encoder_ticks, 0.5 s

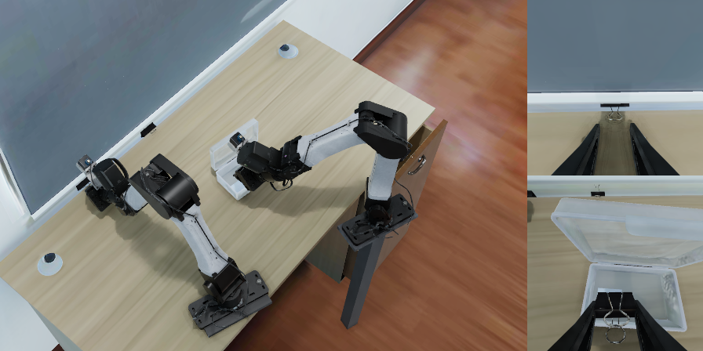R joints 53 90 47 -10 25 29, 283 26 77, 66 17 -73, 27 -96 1, 49. L joints 19 117 54 27 -1 -1, 477 396 24, 77 28 -58, 34 -94 0, 41. Camera -615 488 1553, 48 -28 -83, -50 -86 0
2650,3073,2580,1931,2336,2373,49,2262,3380,2666,2361,2037,2036,41

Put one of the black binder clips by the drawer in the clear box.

2648,3161,2555,2058,2357,2393,7,2264,3434,2711,2384,2040,2040,40
